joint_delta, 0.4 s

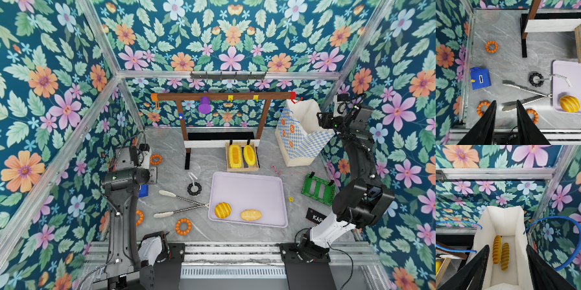R joints -22 97 96 -20 -23 -7, 506 -430 346, 93 5 -36, 5 -100 -1, 61. L joints 14 57 70 -68 10 10, 239 339 257, 56 0 -83, 0 -100 0, 31. Camera -127 72 901, 63 -1 -78, 0 -100 1

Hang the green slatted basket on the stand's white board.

R454376345478513485498 L500500500500500500499
